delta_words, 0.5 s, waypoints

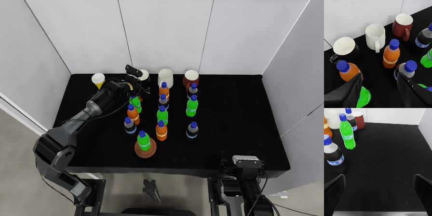R 272 713 222, 5 48 88, 100 -5 -3, 99. L -101 680 531, 37 70 61, 85 1 -52, 51. Camera 912, -2 85 52, 100 2 0

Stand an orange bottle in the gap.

R right 0 L left 60 down 40 away 74 tipnear 2 ccw 10 tipleft 1 open 1
